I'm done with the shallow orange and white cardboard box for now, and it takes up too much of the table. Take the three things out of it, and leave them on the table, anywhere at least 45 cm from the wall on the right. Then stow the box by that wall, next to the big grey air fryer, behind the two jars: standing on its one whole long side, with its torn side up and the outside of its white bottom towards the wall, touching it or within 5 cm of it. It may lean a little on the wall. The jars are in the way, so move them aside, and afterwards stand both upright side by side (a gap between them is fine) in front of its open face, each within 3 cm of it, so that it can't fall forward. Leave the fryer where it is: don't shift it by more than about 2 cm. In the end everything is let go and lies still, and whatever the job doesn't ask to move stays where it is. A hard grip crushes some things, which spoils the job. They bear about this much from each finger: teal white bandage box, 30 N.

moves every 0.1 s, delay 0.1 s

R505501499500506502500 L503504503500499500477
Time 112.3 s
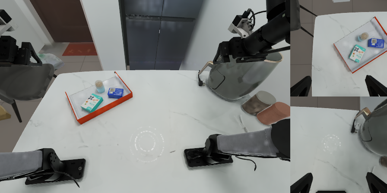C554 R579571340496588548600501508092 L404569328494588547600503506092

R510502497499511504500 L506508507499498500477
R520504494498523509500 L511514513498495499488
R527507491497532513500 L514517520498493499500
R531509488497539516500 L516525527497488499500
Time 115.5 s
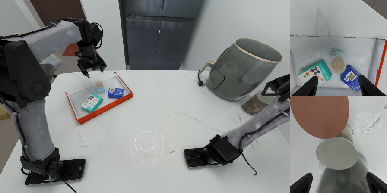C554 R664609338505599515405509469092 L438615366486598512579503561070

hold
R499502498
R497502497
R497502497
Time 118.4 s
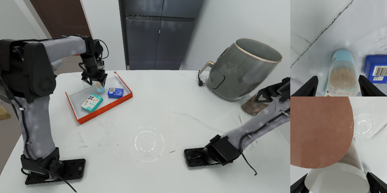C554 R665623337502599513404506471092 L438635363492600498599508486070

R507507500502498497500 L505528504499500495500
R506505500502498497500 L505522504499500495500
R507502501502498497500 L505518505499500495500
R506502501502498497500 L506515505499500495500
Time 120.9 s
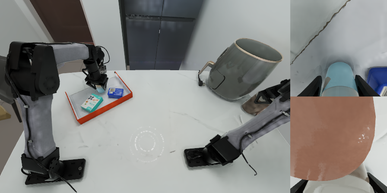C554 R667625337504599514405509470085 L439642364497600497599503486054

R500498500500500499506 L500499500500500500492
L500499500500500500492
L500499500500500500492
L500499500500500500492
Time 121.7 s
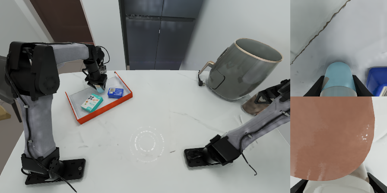C554 R667625337505599514405509470085 L439642364497600497599503486045

R484475494 L498451500500503500500
R474473489 L497431499500507500500
R460480483500494503500 L481431495499512501500
R448493479498488505500 L465441487497516501500
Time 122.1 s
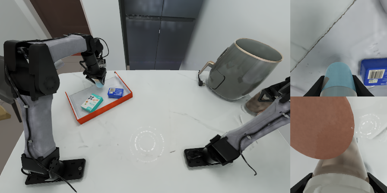C554 R665617335510598516406514470085 L440630367497600500598503482045

R441504480496477507500 L440465479495522502500
R439507484495468507500 L424480478496527501500
R440507490496462507500 L419488481498533501500
R442506492496459507500 L421493483499537501500
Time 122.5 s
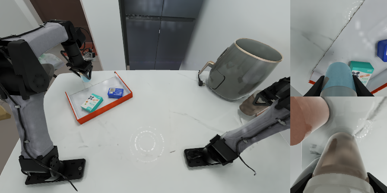C554 R649615330505599514413511452085 L420621365497600498594502465045

R442506494496458507500 L426495485499540500500
R442506495496457508500 L427496487500542500500
R441507494496459508500 L429503489500541500500
R442507494496461508500 L431510492500539500500
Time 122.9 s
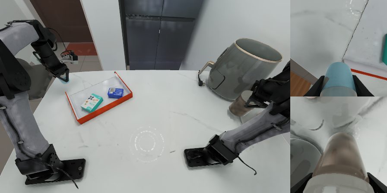C554 R632616331499599511439508421085 L394620362497600499578502438045

R447509493496467508500 L451530494498534500500
R453510492496472508500 L471547497497530500500
R462515492496479508500 L488549501498524500500
R467519492496483507500 L497546506500519500500
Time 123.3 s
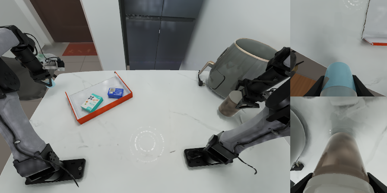C554 R618617331495600508468505405085 L377627358498600499558500418045

R475521493497489506500 L497538508502512501500
R482521497498493505500 L497532508502507501500
R490518500500497504500 L498526507502504501500
R493515502501498503500 L499523506
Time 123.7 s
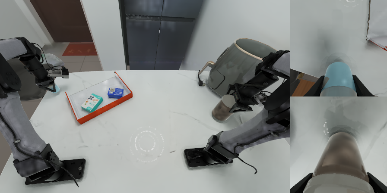C554 R611623329491600503478501402085 L377638359498600499547501412045

R494512502501498503500 L500519504
R494509501500498503500 L500515503
R493506501500498504500 L500512502
R493506500499498504500 L501512501
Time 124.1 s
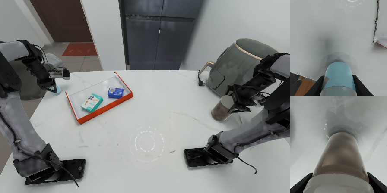C554 R611625329492600504478502402085 L377639360497600501547502412045

R492506500499498504500 L502512500
R492506500499498504500 L501511500
R493506499499498504500 L502510499
R494505499499499504500 L502506500
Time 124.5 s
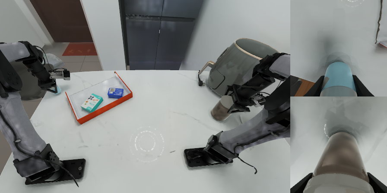C554 R611625329491600504479502402085 L376641360497600500546502411045

R495505499499500503500 L501502500
R496505499499500503500
R496504499499500503500
R496504499499500503500
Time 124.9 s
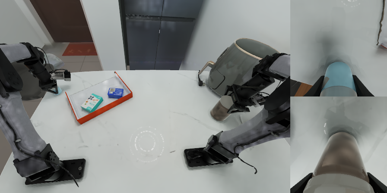C554 R610625329491600504480502402085 L377642360497600500546501411045

R497504499
R498504498
R498504498
R499503498
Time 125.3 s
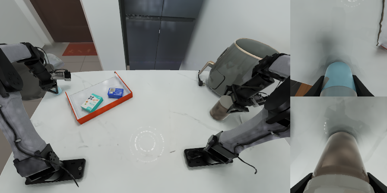C554 R609626329489599504480502402084 L377642360497600500546501411045

R500502499
hold
hold
hold
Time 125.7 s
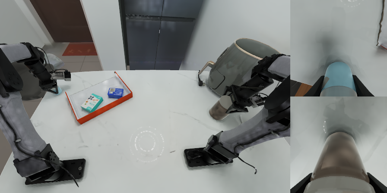C554 R609626329488599504480501402084 L377642360497600500546501411045

hold
R501500499499500500514 L500500500500500500536
R501500499499500500509 L500500500500500500536
R501499499500500499505 L500500500500500500520
R502495500
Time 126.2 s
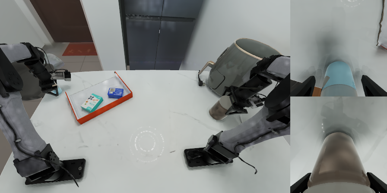C554 R609627329487599502480499402091 L377642360497600500546501411079

R502494501
R502494501
R502484501 L500487500
R502473501 L500475500
R504454501502499495500 L504452500500501500500
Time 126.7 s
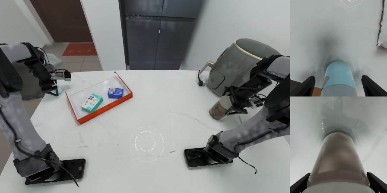C554 R609627329487599502480499402091 L377642360497600500546501411079

R506440500501498493500 L507431499500503500500
R518445491500495486500 L529433495499506500500
R529456482499492480500 L549444489497509499500
R543477474497489472500 L573464484496513499500
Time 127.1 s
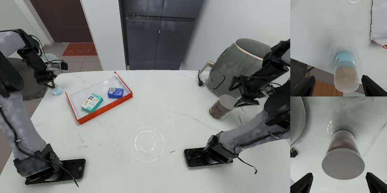C554 R612611331496600508483507402091 L380628363496600503542504410079

R557488473497487466500 L583475485497514500500
R566495476499486461500 L586484485498514500500
R571498481500485458500 L582487490501514500500
R575495488502484456500 L578488494503513501500
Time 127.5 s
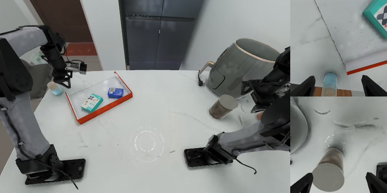C554 R624610321520598506496507400091 L409625360498600497522498402079

R578491493503483454500 L576487499505512501500
R578489499504484456500 L577486502506511500500
R577487504504486457500 L577487502506511500500
R572485511505488462500 L572488503506509499500
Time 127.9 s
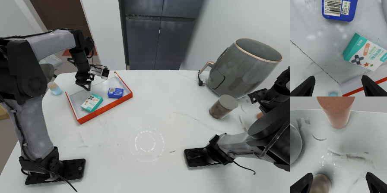C554 R640615314548587512514506401091 L437626357497600496501496400079

R566484515505490465500 L567489506506507499500
R556481517506492470500 L550492507504502499500
R547485517505494476500 L537498505501499500500
R534484514505497482500 L517498502500497500500
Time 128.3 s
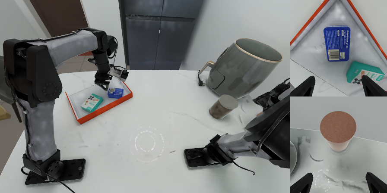C554 R653617315565573519525502403091 L460624357498600502487502401079

R525483512505498486500 L505496500499496501500
R519483509505499489500 L497494499499495501500
R516486506504500491500 L496494500499496501500
R514489505504501493500 L495494500499496501500
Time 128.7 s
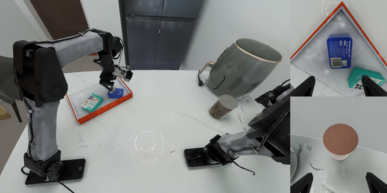C554 R658616317571568521528501404091 L464625358498600503487502401080

R513490505504501493500 L496494499499496501500
R511491504503501494500 L496496499499497501500
R509492503503501495500 L497498498
R506494502502501497500 L498499499
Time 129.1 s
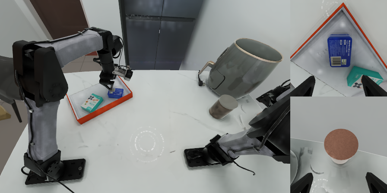C554 R660614318573565523528502404091 L463623358498600502489502401080

R504496501
R502498500
hold
hold
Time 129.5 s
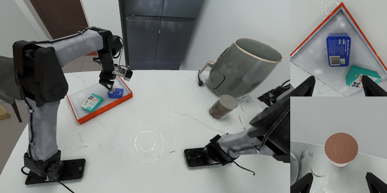C554 R661613319574563523528503404091 L463623357497600501490501400080

R505505500500496500500 L503510504502500499500
R509512501500491500500 L507519507503499498500
R513520503500486500500 L507526506503499499500
R513525507500482500500 L507530507503500499500
R516525512501484500500 L506531508503500499500
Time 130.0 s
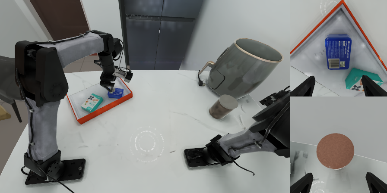C554 R665619316572564526533501405091 L463628357497600500492500400080

R519522516502488499500 L506531508504500498500
R519515519503491498500 L506531507504500498500
R520507519503493497500 L506530507504501498500
R522497518504495496500 L506527507504501498500
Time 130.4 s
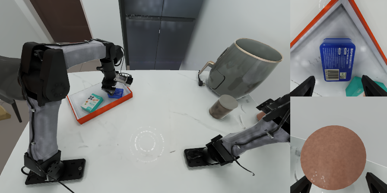C554 R669629317568567530539501408091 L463635357497600500492499400080

R523491517504496495500 L506526506503501498500
R520490515504497496500 L504522504
R516492513503497497500 L504519502502501499500
R510493511503497498500 L503514502
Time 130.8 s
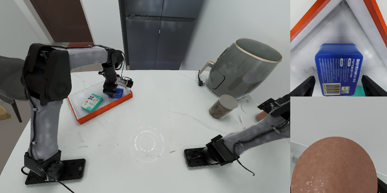C554 R674630320569565531540501408091 L463641357497600500492499400080

R507493509503497498500 L504510503
R505493508503497498500 L504508503
R504493508503497499500 L503508502
R503494508502497499500 L503508501
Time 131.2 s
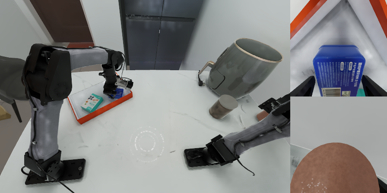C554 R676630321570564532540501409091 L463642357497600500492500400080

R503494507502497499500 L503508501
R503495506502498499500 L503505501
R502497505 L504502503
R501498503 L503501502
